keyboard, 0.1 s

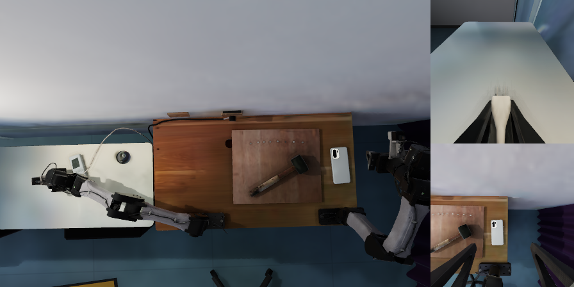R 591 1141 24, -1 89 45, 100 -2 4, 92. L -755 1445 -91, -85 52 -3, -4 0 100, 28. Camera 1450, 0 100 5, 100 0 0

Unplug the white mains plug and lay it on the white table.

L> a1 s2 z30
